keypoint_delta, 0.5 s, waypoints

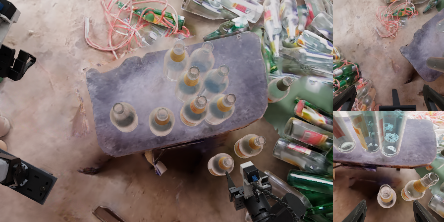R 202 997 33, -26 55 80, 95 0 32, 67. L -345 765 294, 21 89 40, 89 0 -46, 93. Camera 1078, 0 98 20, 100 0 0

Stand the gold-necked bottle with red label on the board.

R487572529492497498500499503 L500500500
